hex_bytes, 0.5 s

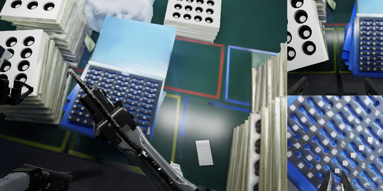R -121 629 168, -22 90 36, 84 -1 54, 18. L -380 488 213, 12 88 45, 97 -2 -23, 93. Camera 943, 0 93 35, 100 0 0

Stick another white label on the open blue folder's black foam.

7FA7ED7F180080E7F9CB7800800800800800800000
